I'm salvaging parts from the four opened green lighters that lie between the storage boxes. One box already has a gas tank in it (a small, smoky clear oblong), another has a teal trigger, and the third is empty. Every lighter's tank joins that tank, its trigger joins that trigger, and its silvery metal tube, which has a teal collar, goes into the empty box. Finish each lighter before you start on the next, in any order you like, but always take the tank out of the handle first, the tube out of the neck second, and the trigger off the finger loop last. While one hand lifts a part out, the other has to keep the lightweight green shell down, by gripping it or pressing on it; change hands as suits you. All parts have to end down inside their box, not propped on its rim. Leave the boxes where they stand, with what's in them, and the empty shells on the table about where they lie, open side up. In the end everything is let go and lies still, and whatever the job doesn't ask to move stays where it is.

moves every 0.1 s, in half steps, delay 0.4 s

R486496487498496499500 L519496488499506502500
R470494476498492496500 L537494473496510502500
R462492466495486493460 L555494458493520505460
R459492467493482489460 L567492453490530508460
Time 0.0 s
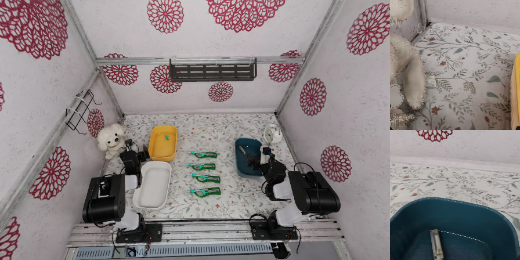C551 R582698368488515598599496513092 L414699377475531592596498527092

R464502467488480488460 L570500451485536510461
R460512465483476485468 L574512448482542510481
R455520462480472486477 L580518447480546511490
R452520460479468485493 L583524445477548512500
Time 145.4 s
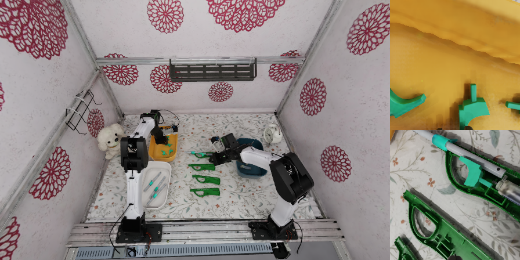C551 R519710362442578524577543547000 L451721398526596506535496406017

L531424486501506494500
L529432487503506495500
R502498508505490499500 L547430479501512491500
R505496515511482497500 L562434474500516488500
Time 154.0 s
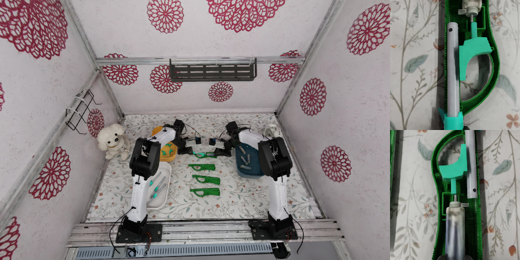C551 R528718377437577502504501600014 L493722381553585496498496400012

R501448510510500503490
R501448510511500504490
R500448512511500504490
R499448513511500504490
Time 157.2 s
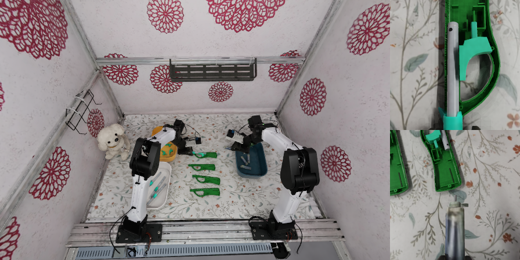C551 R553697373445581521534499594014 L493723381552585496499496400027

R567522477495536485490 L502496501501498514500
R558548481496534484490 L498500499498496515500
R552560482495534485490 L496500500498496515500
R550564497502532485490 L496500500499494518500
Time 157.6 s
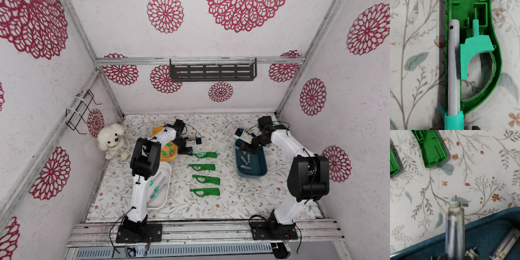C551 R564694370453584528550500586014 L493722382549587497498497400027

R545564506506528485490 L497500498499494522500
R536542510509522489490 L497500498499496518500
R527530513511516490490 L497500498499496518500
R519526518511510493490 L492502498498494520500
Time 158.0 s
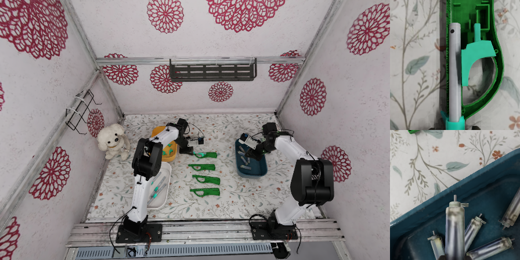C551 R570704365461588527562504579014 L494722382543590497499497400027

R516522512509508493514 L493500500498494515500
R515516506506506494512 L494500499498494511500
R515510506504506493509 L494500499499496506500
R514508504501506494500 L494500499
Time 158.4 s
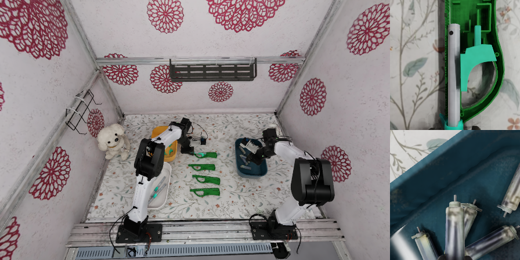C551 R573710365465588531567501574014 L494722382534594497500497400027

R514510499500506493500
R513510498500506493500
R511498497499504495500
R508482498
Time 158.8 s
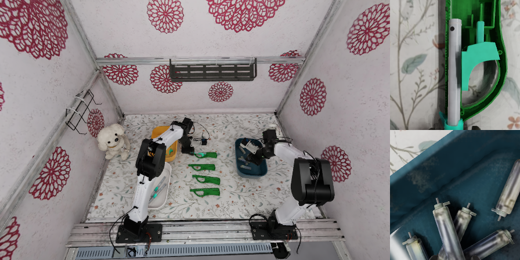C551 R573711366465588533567499574025 L493722381531595497501497400027

R485456505499504502500
R463434511497506505500
R441420521497510510500 L502496501
R426418519494512515500 L502494501
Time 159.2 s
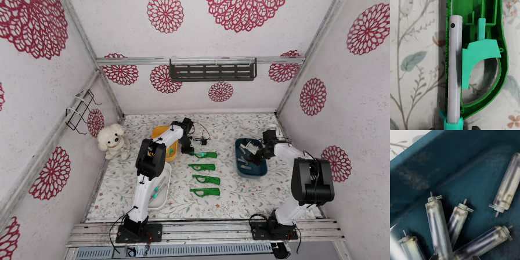C551 R575712366468589533568498573025 L493722381530595497502497400027

R427426513491514516500 L502492501
R424440511486516520475 L502492501
R415452510484518523475 L502492501
R415464510482516522490 L502492501
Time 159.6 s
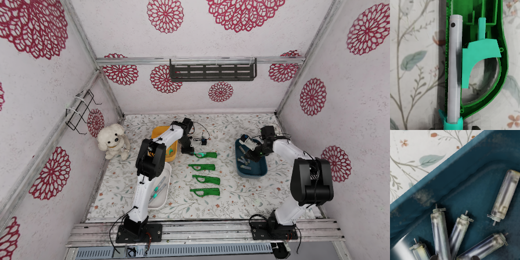C551 R568704369466588533571501571025 L493722381530595497502497400027

R412478511481516524500 L502494501
R409486516481518524500 L502496501
R408488518483518525500 L500496500
R406500522487518527500 L502496501
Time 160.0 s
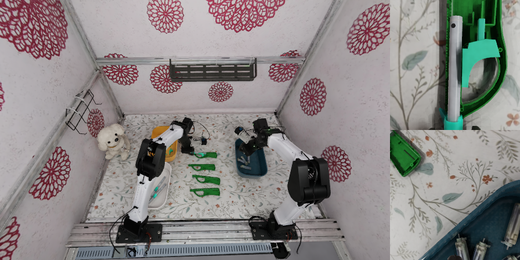C551 R557697372462587531575509565000 L493721381530595497502496400027

R405508528489518526500
R407514531491518527500 L500496500
R414528533492518525500 L502496501
R421536532494516526500
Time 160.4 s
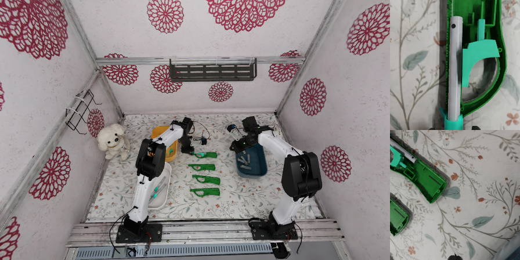C551 R545698374457587526579522557000 L493721381530595497502496400027

R429536530496516526500
R442544519497512521500
R455544513499508518500
R462538510501504514500
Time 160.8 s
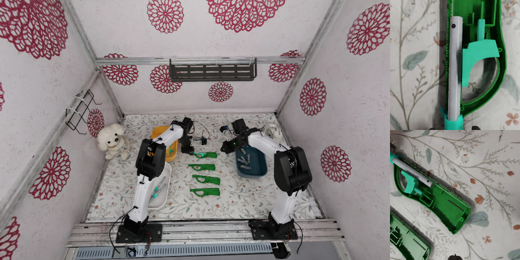C551 R534705377452584524582533547000 L493721381530595497502496400027

R469526510503502511500
R474520508504498509500
R479516504505498507500
R484516500506496506500
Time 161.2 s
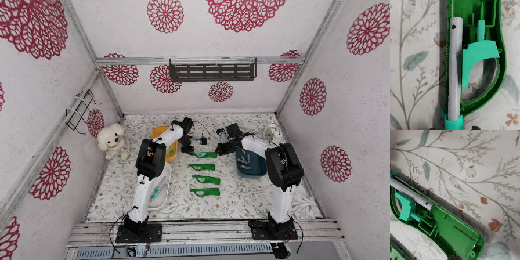C551 R528715378448582524582540540000 L493721381530595497502497400027

R486516496504496505500
R485508498504496505500
R484500500504496505500
R485502498502496504500
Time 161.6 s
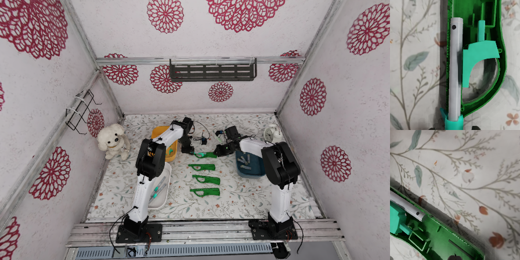C551 R527719379447581525582541539000 L493721382530595497502497400027

R488504497502496504500
R490510494
R491512492
R491512492
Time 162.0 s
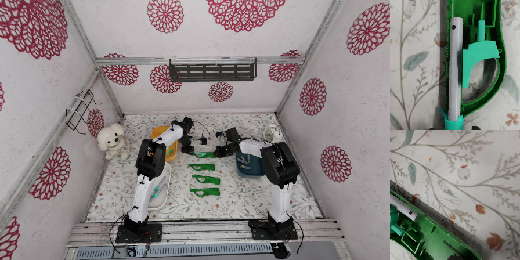C551 R527720379447580526582541540000 L493721381530595497502497400027

R493514491
R494514490
R494514490
R495514488
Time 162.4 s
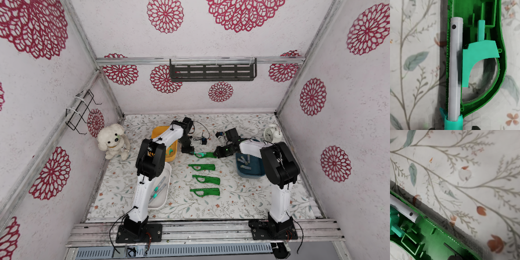C551 R527720379446579527581542540000 L493721381530595497502497400027

R495514488
R495514488
R497514489
R497514489
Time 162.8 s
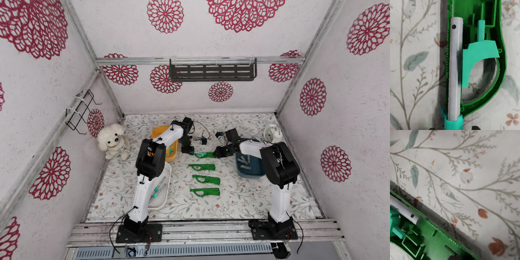C551 R527720379445579528581542541000 L493721381530595497502497400027

R497512489
R497512489
R500512488495498497500
R502512489495498497500
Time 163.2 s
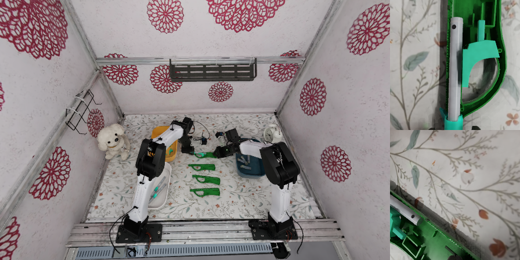C551 R527720379444578528581542541000 L493721381530595497502497400027

R502512489
R502510492
R502510492
R502510492
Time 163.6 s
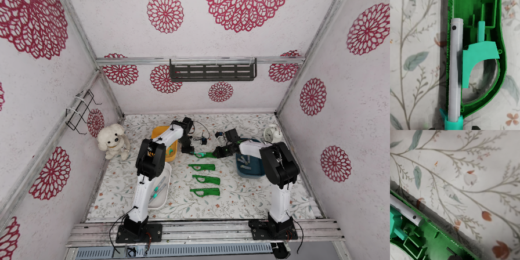C551 R526720379444578528580543542000 L493721381530595497502497400027

R501510494
R501510494
R501510494
R501510494
R501510494
R502510492
R501510494
R502508497498500499500
R500506500
R500506500 L500500500500500500472
R501506498 L500500500500500500472
R503506499 L500498500500500500490
R503506499 L500498500500500500490
R503506499 L500498500500500500490
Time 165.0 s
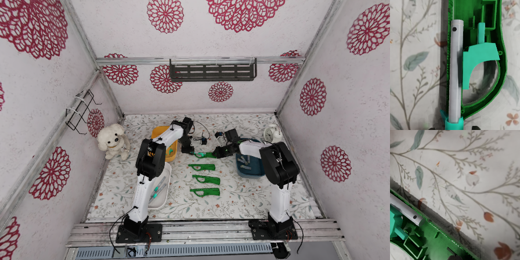C551 R526720379443578528580543543000 L493721381530595497502497400011

R503506499 L499496502
R503506499 L498494503
R503506499 L497488505
R503506499 L493486505
R503506499 L493480505
R503506499 L493476505
R503506499 L494480503
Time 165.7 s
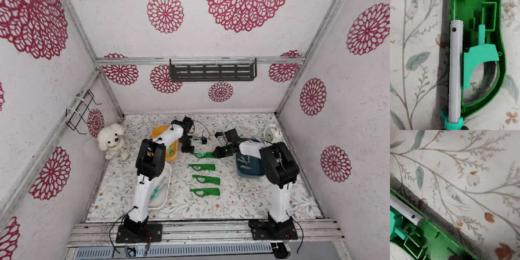C551 R526720379443578528580543543000 L493720382530595498502497400011

R503506499 L493486500
R503506499 L490494497495498501490
R503506499 L490494497495498501490
R503506499 L492494498
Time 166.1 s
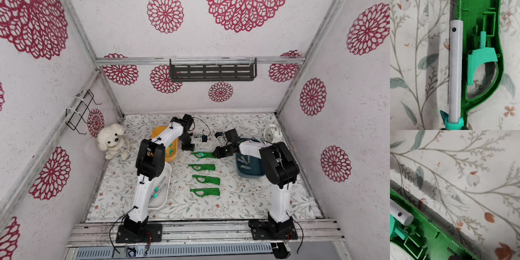C551 R526720379443578528580543543000 L494715384531595499502499400011

R503506499 L493492500
R503506499 L493492500
R503506499 L493498500
R503506499 L491508499
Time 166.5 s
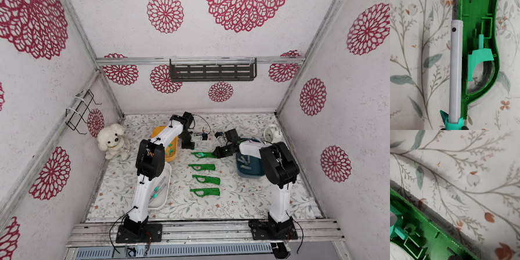C551 R526720379443578528580543543000 L494712383531595499502498400011

R503506499 L490514497
R503506499 L491514499
R503506499 L493514500
R503506499 L493514500
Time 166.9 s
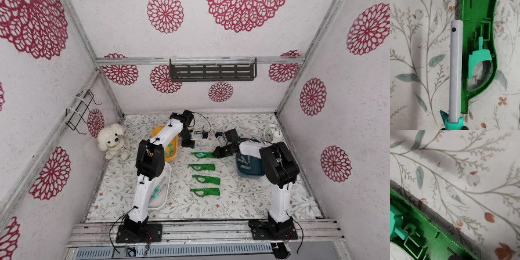C551 R526720379443578528580543543000 L494709383531595499502498400011

R503506499 L493512500
R503506499 L493512500
R503506499 L495512501
R503506499 L498512499
R503506499 L499512497
R503506499 L501512498
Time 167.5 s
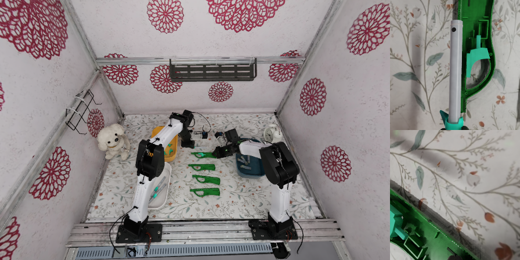C551 R526720379443578528580543543000 L494709383531595499502498400011

R503506499 L501512498
R503506499 L501510498
R503506499 L501504498
R503506499
R503506499
